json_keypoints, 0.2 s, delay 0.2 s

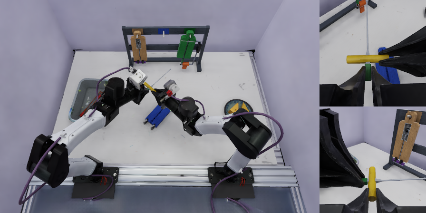R 330 37 190, 70 71 8, 71 -71 3, 13. L 336 77 193, 67 -67 -32, -70 -71 0, 10. Camera -148 8 966, 46 1 -89, 0 -100 -1
{"right": {"points": [245.5, -47.1, 180.3, 318.3, 49.3, 189.2, 341.9, 25.6, 190.2]}, "left": {"points": [255.3, 156.7, 231.8, 325.6, 66.3, 193.1, 346.5, 87.5, 193.0]}}

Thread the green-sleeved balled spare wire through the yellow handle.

{"right": {"points": [246.3, -47.8, 180.9, 322.1, 45.3, 189.9, 336.5, 31.4, 190.5]}, "left": {"points": [260.0, 150.9, 236.0, 334.1, 64.6, 196.6, 348.2, 78.8, 196.8]}}
